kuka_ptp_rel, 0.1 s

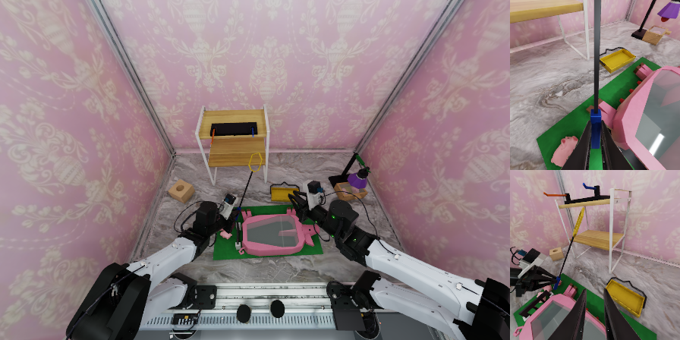R joints 40 60 28 22 2 6, 288 -77 236, 78 60 -19, 59 -80 -9, 25. L joints -21 69 20 17 16 8, 289 146 100, 66 -54 -52, -62 -78 3, 14. Camera -51 64 797, 63 0 -77, 0 -100 0

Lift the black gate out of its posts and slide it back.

R: PTP_REL {A1 -3.81, A2 0.47, A3 -0.69, A4 2.94, A5 -4.90, A6 -0.19}
R: GRIP(25.2)
L: PTP_REL {A1 -3.73, A2 4.07, A3 0.72, A4 5.12, A5 -6.17, A6 -2.02}
L: GRIP(0.0)
